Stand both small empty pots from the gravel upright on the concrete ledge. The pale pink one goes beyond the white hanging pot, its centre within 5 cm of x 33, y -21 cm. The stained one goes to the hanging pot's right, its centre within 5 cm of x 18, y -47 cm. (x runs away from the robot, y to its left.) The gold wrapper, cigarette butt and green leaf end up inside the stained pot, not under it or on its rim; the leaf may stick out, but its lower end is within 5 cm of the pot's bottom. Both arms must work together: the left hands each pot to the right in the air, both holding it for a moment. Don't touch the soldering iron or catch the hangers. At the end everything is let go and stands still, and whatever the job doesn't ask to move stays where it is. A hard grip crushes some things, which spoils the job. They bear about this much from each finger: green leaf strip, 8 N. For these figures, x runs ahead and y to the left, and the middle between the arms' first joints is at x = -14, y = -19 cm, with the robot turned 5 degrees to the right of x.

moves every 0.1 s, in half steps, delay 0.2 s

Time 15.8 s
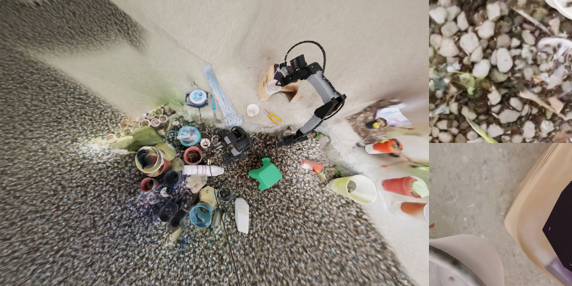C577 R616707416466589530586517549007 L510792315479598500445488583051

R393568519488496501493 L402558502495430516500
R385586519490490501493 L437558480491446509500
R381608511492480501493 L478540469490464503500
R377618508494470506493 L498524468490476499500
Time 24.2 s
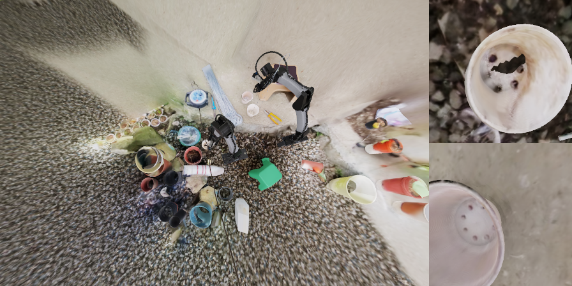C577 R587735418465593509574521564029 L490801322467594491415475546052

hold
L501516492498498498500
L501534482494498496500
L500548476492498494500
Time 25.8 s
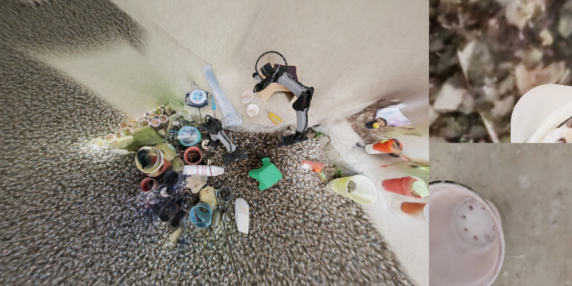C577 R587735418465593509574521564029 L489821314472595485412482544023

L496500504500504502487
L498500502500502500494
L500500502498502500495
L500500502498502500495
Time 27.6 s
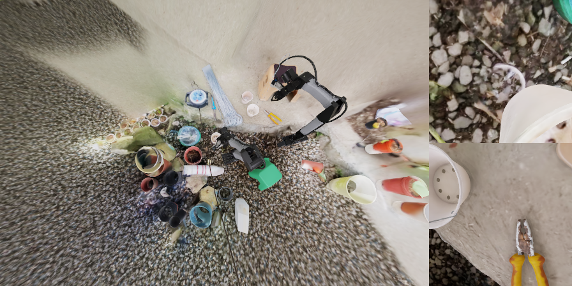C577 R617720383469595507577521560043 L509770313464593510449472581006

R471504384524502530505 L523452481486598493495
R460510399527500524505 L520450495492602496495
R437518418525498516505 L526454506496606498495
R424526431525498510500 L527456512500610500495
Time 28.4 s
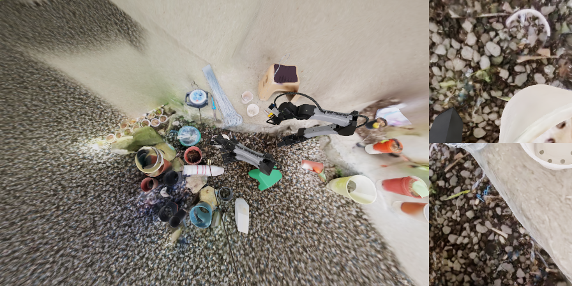C577 R598729343456588517562516577049 L519759306488596524537482591006

R369532476505524510500 L574488565510606507495
R363526477503528514500 L578498573512590507495
R373532482499530514500 L569508579512558505495
R387542487499530514500 L555514580512526503495
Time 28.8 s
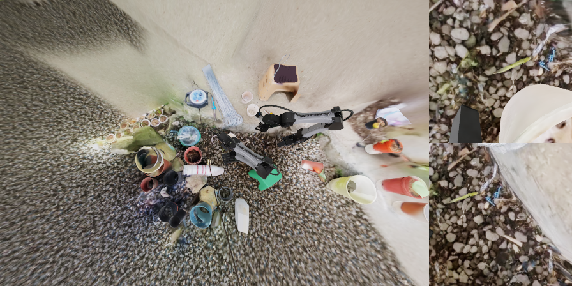C577 R579739336460589519566514573049 L532759314504596527581481555006

R414538497499526512500 L533514574512500503495
R434532502499520512500 L520508571516486503495
R459512507501516510500 L502498558518482503495
R478496507503512510500 L493492542518482503495
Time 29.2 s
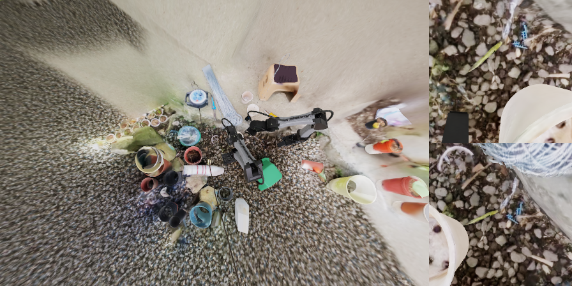C577 R566749334460589521572517567049 L540763321508596526587481546006

R488486507503508508500 L492490530516486503495
R494486506504506506500 L495492522512492503495
R494488504504506506500 L497492518510496503495
R496488504504506504500 L497492518510498503495
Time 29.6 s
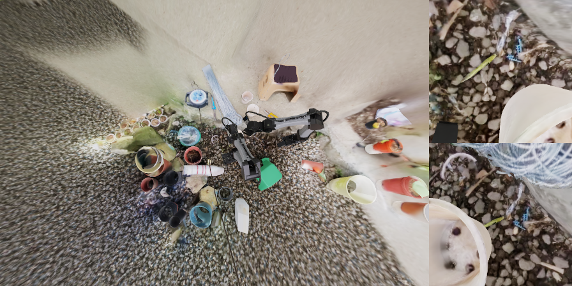C577 R564749335459589521573518566049 L540763323506596528584480550006

R496488504504504504500 L497492514508498503495
R498490502 L497496510
R498492502 L500496506
R500492500
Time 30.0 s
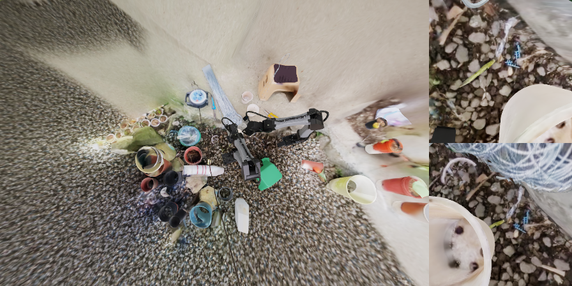C577 R563748335458588524575518564049 L539763325505595531584479551006

R500494500
R500494498
R500494500
R500494498
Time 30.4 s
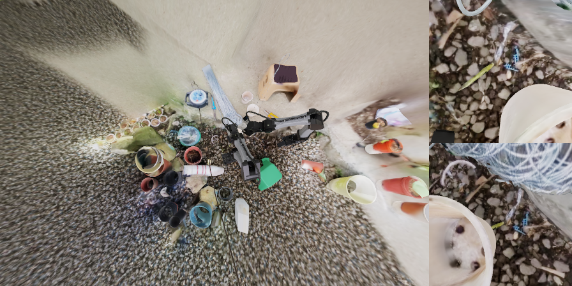C577 R563748335458588524575518564049 L539762325505595532584479550006

R500494500
R500496500
R500496500
hold
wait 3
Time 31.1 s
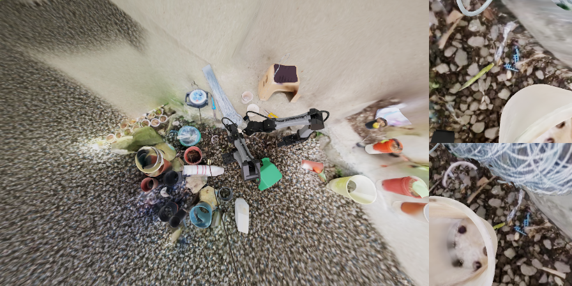C577 R563748335458587524574519564049 L539762325505595532584479550006

R490516497506500502500
R480528497510502503500
R474544500512502503500
R476562506510502499500
R479578517506502494500
R481578521504502494500
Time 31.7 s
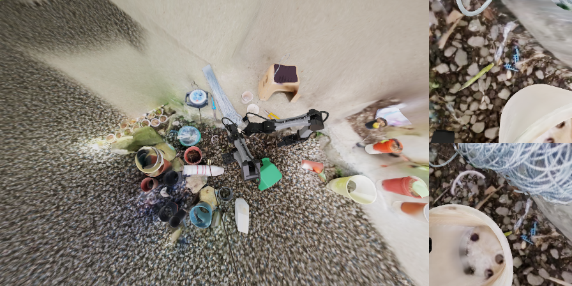C577 R559748334453584527573519565049 L539762325505595532584479550006

R483568521504502494500
R485556519504500494500
R491542517504500494460
R495530516502500496460
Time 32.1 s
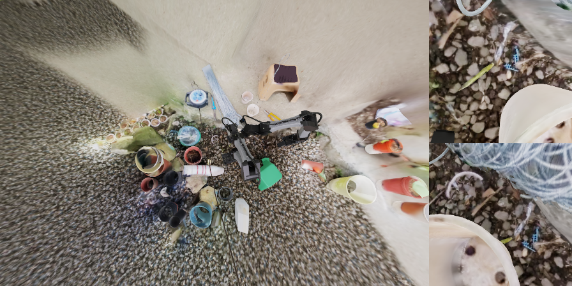C577 R557756335454584528573518565049 L539762325505595532584479550006

R497524516502502496469
R495522512502500498489
R496522506502498496493
R498522504500496494494
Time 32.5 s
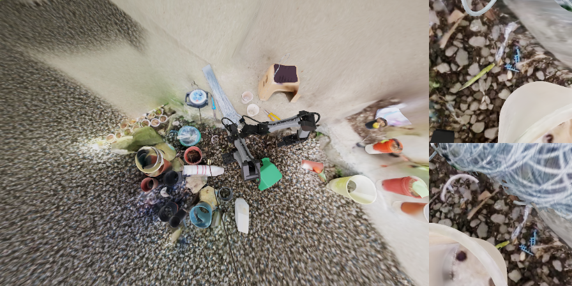C577 R556757337455584530575518563006 L539762325504595532583479552006

R500520502500496494495
R502520502500496494495
R504518498500496494495 L506500500500506498495
R506516498500496494495 L508500501500506496495
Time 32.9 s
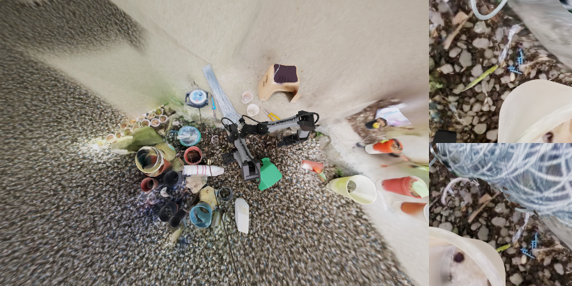C577 R555758337454584530575518564006 L538762325502595531583481553006

R506516500500496494495 L508500501500506496495
R508514501500496494495 L510498501502506496495
R508514501500496494495 L510498503502506496495
R508514501500498494495 L510498503502506496495
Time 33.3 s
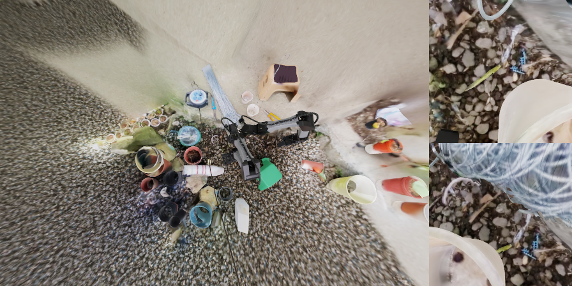C577 R555758337454584530575518564006 L538763325501595531583482553006

R508512501 L510498503502506496495
R510512499 L510498503502506496495
R510512501 L510498503502506496495
R510512501 L510498503502506496495
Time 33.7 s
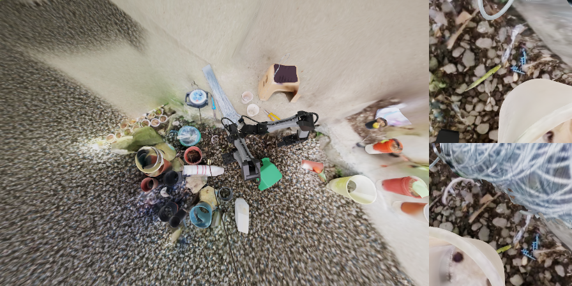C577 R555758337454584530574518565006 L538763325501595531583482553006

R510512501 L510498503502506496495
R508512499 L510498503502504496495
R508512501 L508498503502504496495
R510512501 L508498503502504496525
R510512501 L508498503502504496525
R508510499 L502498502502496498518
R502492496498506504495 L478502501498482506500
R496484498497506508495 L474504502497478508500
R496484500497506508495 L474504502497478508500
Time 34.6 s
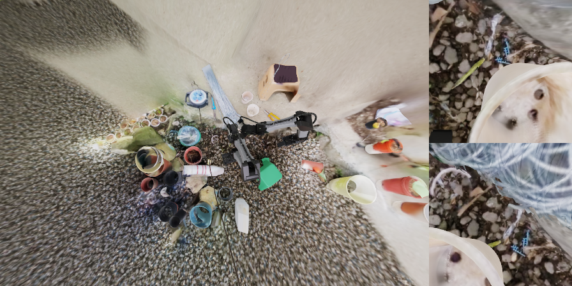C577 R556762338458586529573513567006 L542762325511594532587476542030

R496484500497506508495 L472490496497478508500
R494482500497506508495 L473476488495482510500
R492480499499504508495 L475456480495486510500
R490480499499502508495 L478442475495488510500
